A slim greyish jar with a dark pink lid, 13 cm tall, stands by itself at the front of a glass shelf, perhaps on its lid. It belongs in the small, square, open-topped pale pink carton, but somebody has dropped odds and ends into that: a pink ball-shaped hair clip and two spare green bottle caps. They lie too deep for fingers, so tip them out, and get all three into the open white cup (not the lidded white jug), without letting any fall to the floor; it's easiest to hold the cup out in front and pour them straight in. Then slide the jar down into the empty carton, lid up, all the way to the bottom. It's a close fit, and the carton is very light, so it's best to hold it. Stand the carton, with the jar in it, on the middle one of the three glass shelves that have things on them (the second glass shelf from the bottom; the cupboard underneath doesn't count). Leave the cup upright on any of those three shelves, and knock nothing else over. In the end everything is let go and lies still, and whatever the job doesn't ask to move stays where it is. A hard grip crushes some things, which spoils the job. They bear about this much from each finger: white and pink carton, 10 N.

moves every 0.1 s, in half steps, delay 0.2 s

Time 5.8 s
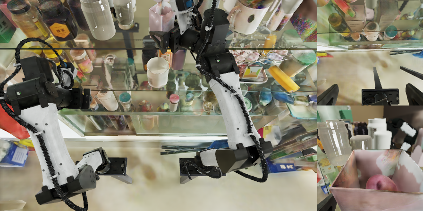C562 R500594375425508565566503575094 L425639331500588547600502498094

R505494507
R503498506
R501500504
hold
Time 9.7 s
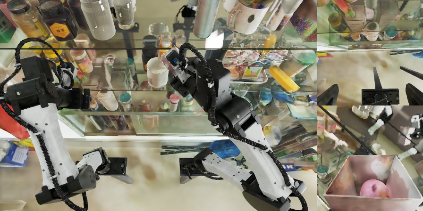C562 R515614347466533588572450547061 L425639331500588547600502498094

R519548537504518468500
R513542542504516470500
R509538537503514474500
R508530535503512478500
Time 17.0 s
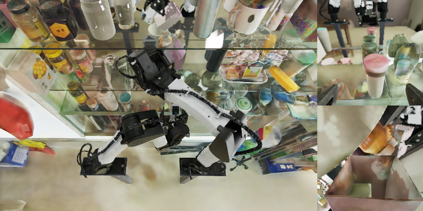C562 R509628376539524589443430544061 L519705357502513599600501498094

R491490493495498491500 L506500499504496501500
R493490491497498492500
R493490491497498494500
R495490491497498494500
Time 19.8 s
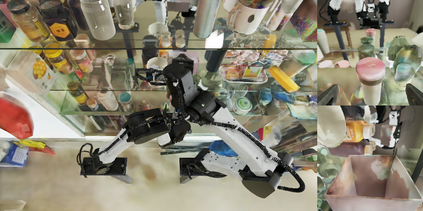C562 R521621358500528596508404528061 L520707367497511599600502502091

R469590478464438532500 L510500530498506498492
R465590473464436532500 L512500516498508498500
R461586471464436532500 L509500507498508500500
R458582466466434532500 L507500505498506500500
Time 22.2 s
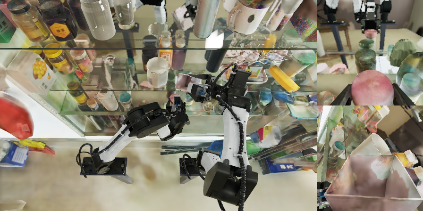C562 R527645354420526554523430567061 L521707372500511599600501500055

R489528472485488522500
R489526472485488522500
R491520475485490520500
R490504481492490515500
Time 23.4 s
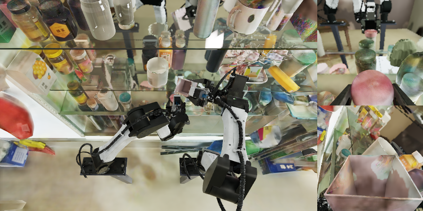C562 R526648350414521547525436573061 L521707372500511599600501500055

L500488488
L501478476
L496460449500514500490
L497442427500526498490
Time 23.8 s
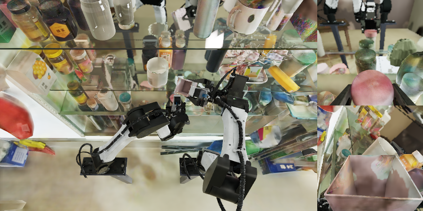C562 R526648350414521547526437574061 L520707370501513599600504499055

L489416416505540493490
L486392420508548487490
L480378433512554483490
L481370443517556478490
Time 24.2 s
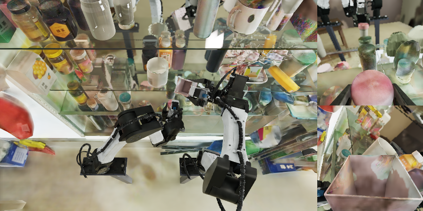C562 R526648350414521548526437573061 L514700357519518597597509479055

L488366452521558477490
L491366459525558477490
L488366464529558476490
L488364464531558476490
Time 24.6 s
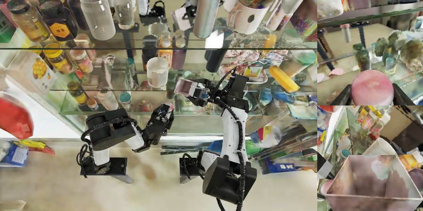C562 R526648350414521548526437573061 L509688349542515590590507457055

L491368461535560476490
L493368457539560479490
L494382453541562483490
L493390449542562487490
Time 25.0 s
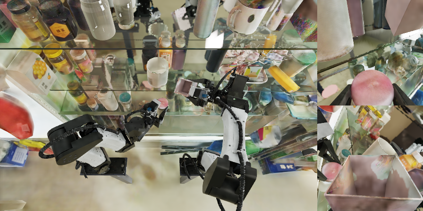C562 R526648350415521548526437573061 L503671345562500578578505438055

L491390446544562490490
L491388442543562492490
L491382442545560494490
L493378445545558496490
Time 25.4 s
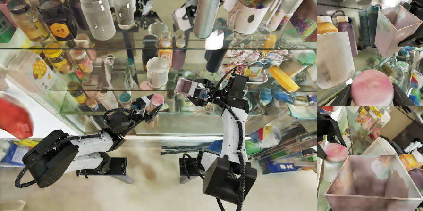C562 R526648350415521548526437573061 L497658342578487561562512423055

L499366447547556498490
L498354449547552496490
L505352446547550498490
L511360445542548499490
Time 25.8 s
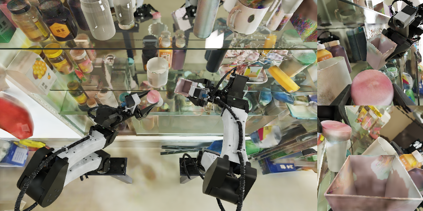C562 R526648350415521548526437573061 L494644338589479539544526414055

L523372445538548501490
L529382447536546503490
L541398451532546504490
L550412456528544504490
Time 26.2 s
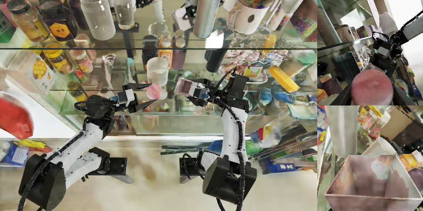C562 R526648350415521548526437573061 L497625330596474513523543413055

L552428460522540503490
L548438470520534501490
L538458489514522498490
L530474504510512497490
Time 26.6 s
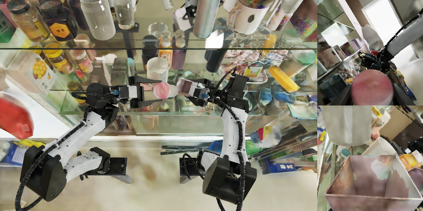C562 R526648350415521548526437573061 L504615323597477488502553415055

L521482511509506495490
L515480512511502493490
L513478512511500489490
L511476511514498488490
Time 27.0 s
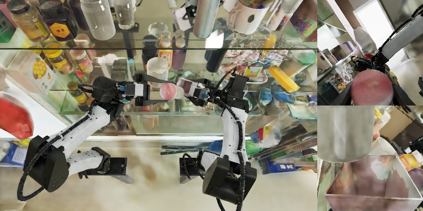C562 R526648350415521548526437573061 L508616324596480482494552415055

L511478511514498488490
L509476511514496488490
L507474509512496487490
L505472507512496487490
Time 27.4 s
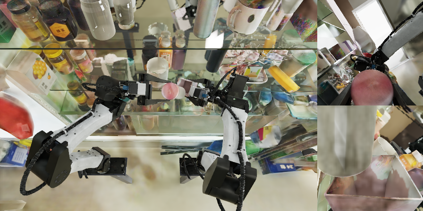C562 R526648350415521548526437573061 L509618325596480481494552415055

L503470506511496489490
L503472508511496489490
L505472509511496489490
L503474508509496489490
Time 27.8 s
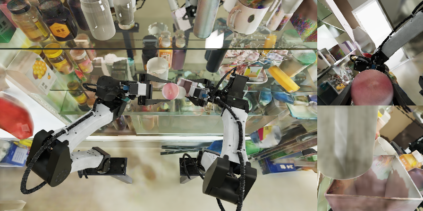C562 R526648350415521548526437573061 L509618325596480480494553415055

L501476504507496491490
L499482504505496493490
L499488504502496496490
L499494504
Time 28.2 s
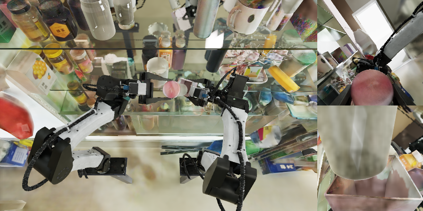C562 R526648350415521548526437573061 L510615325595477480496557418055

L501500504
hold
hold
hold
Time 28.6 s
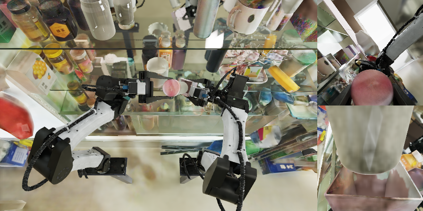C562 R526648350415521548526437573061 L510614326595476481498557418055

hold
L499506504
L497508506500502500490
L499510508
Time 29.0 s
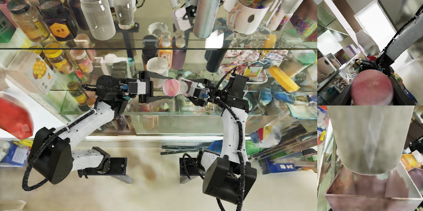C562 R526648350415521548526437573061 L510614326595476481498557418055

L501514510
L503514508
L503514506
L503514504
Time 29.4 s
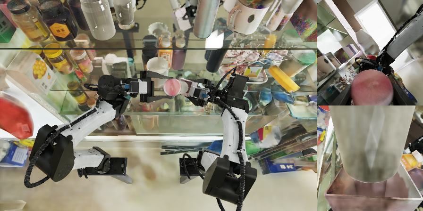C562 R526648350415521548526437573061 L511616327595476481498557418055

L503514504
L500510502
L498506500
L496504498
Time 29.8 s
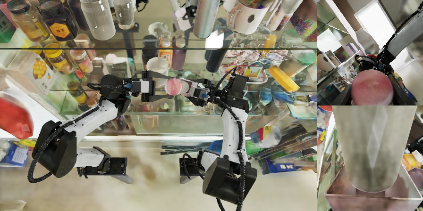C562 R526648350415521548526437573061 L512617329595476481498557418055

L496504498
L496504498
L496504499
L496506498
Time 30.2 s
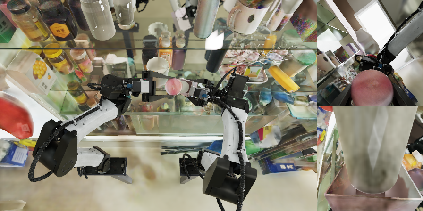C562 R526648350415521548526437573061 L512617329595476481498558418055

L498508498
L500508498
L500510498
L500510498
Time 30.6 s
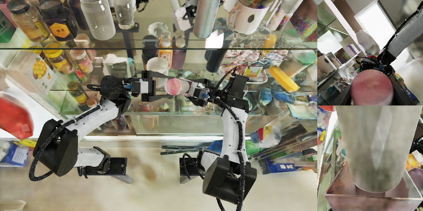C562 R526648350415521548526437573061 L512617329595475480498558419055

L500510498
L500508498
L500508500
L500506500
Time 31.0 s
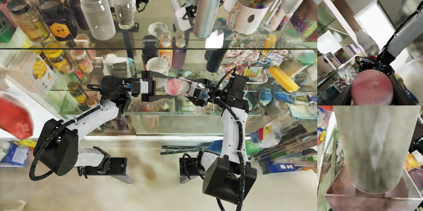C562 R526648350415521548526437573061 L512617328595476480497558419055

hold
hold
hold
hold
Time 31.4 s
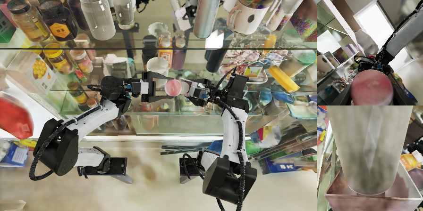C562 R526648350415521548526437573061 L512618329595476479497557418055

L505508507
L508516513500498500490
L516526520
L519532523
L521532525506498497490
L521532527507498495490
L521530525507498495490
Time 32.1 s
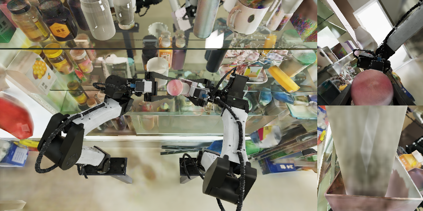C562 R526648350415521548526437573061 L515625333595477480496555417055

L521528523507498495490
L523524521507498495490
L525526523506500497490
L522520519
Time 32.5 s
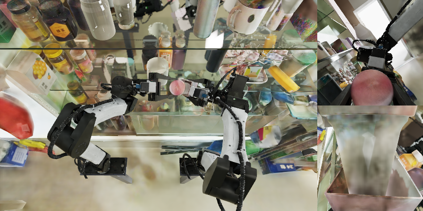C562 R526648350415521548526437573061 L517631337595477481497556417055

L518512514
L511502507
R498496498 L510498503
R498496498 L510494503502502498528
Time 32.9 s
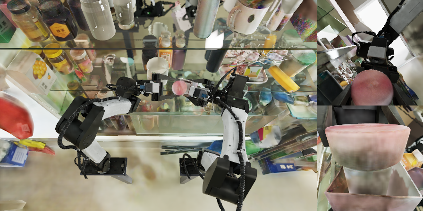C562 R526648351415522548526437573061 L519634339595476481498557418055

L508494503502502498528
L508496501502502500522
R496496498 L508498499
R496496498 L490502499499502506500
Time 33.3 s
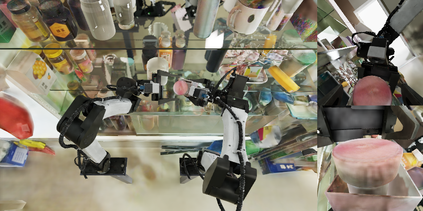C562 R526649351415522549526437573061 L519634339595476481498558419082

R498496498 L470502496499502510500
R498496498 L450502498498500512500
R498496498 L440502496498496514500
L444506493494498515500
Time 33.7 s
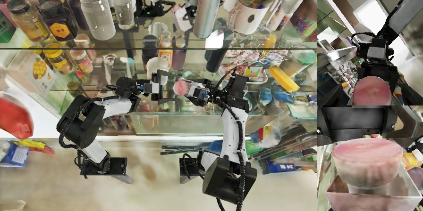C562 R526648351415522548526437573061 L517633340595477481498560420082

L457512492492500515500
L470522498488500513500
L477530503486500512500
L483530504487500510500
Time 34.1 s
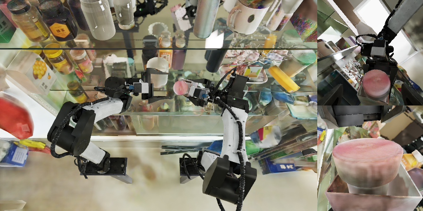C562 R526648350415521548526437573061 L509632340597480484500563422082

L486526502487500508500
L485526504487500508500
L483526504489500509500
L485524504491500507500
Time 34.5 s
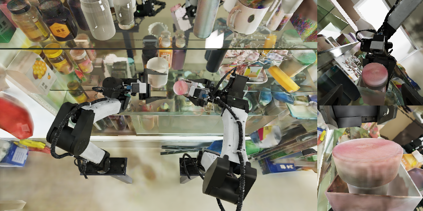C562 R526648350415521548526437573061 L506634341597482486500560420082

L490522501491500507500
L494518497491502507500
L496518498491502507500
L496516498491502505500
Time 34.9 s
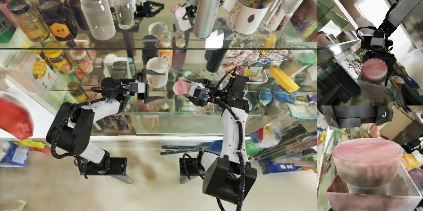C562 R526648350415521548526437573061 L505635342598482487500560420082

L496516498491502505500
L496514499493502505500
L498508500494502503500
L498504500
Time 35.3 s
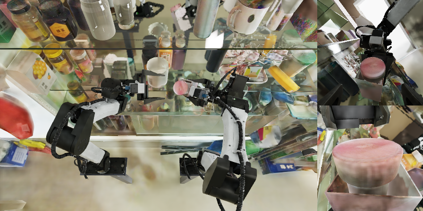C562 R526648350415521548526437573061 L505636341598483487499559419082

hold
hold
hold
hold
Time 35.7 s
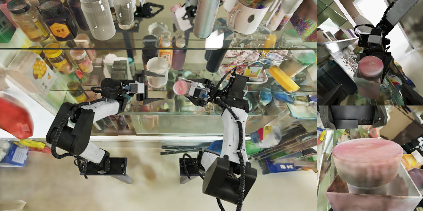C562 R526648350415521548526437573061 L505637341598484486498558418082

R508498513487510504500
R517494526477522509500
R521486539470536514500
R524482549472548515500
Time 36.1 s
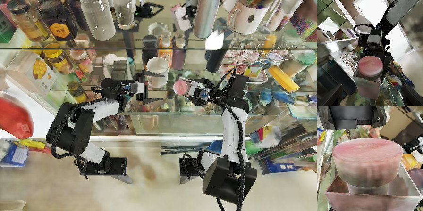C562 R526648351415521548528441575061 L505637341598484486498557418082

R521480553478554517500
R519486555479558520500
R515498558481560526500
R518498563486564526500
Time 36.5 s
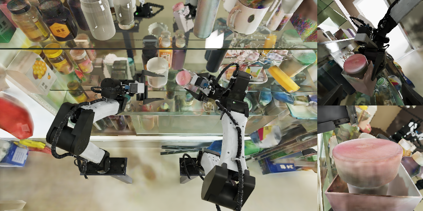C562 R528644356425522562547452574061 L505637341598484486498557418082

R522498561492566529500
R526492562498568530500
R529488560504568533500
R531486558508568535500
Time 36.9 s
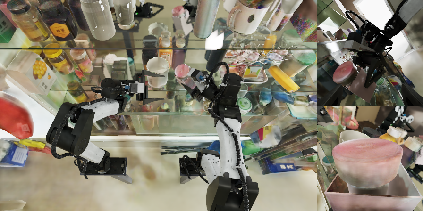C562 R527646362440522577570469564061 L505637341598484486498557418082

R533486555511570538500
R538482551515570538500
R538484549517570541500
R540486548519572543500
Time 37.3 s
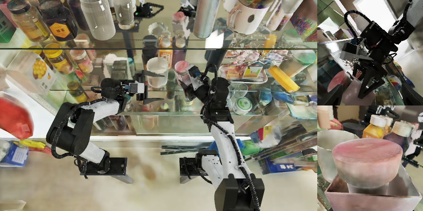C562 R526650366453520586585482550061 L505637341598484486498557418082

R533496545517566541500
R527498538517560537500
R530488530520550531500
R526482519521536523500
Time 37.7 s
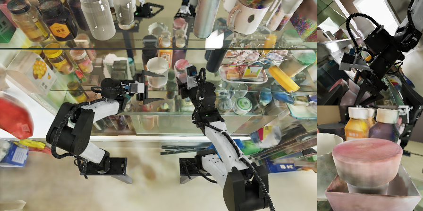C562 R525656372473517595596496528061 L505637341598484486498557418082

R523484511520524515500
R515486506519516509500
R514490504517514506500
R514496504515514506500
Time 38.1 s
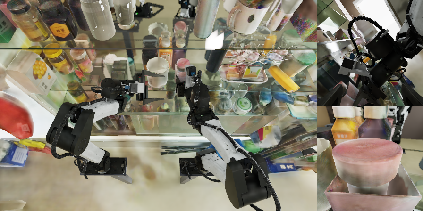C562 R526656373477513596597499523061 L505637341598484486498557418082

R514498504515514506500
R514502502513514506500
R516508502511514506500
R516508500510514503500
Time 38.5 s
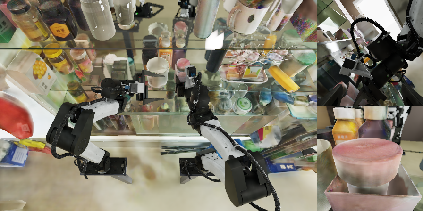C562 R525656374477510597597500523061 L505637341598484486498557418082

R516506502508514503500
R516506500508514503500
R516506500506514503500
R516506500506514503500
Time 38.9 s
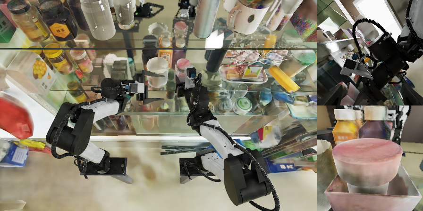C562 R525656374477509597597500523061 L505637341598484486498557418082

R516506500506514503500
R516506502506514503500
R516504502504512502500
R514504502502510500500
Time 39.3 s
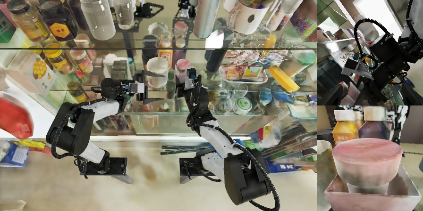C562 R526656374479506598598500521061 L505637341598484486498557418082

R512504502500508500500
R508504501
R504502501
hold
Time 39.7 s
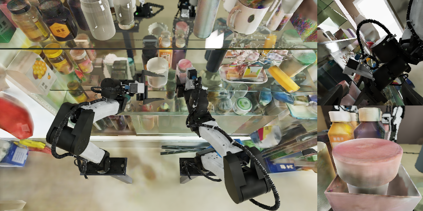C562 R527657374483505598599501517061 L505637341598484486498557418082

hold
hold
hold
R498502500498498500526
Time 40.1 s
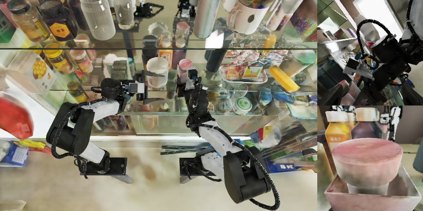C562 R528657374484505599599501516061 L505637341598484486498557418082

R498502500498498500526
R498502500498498500515
hold
hold
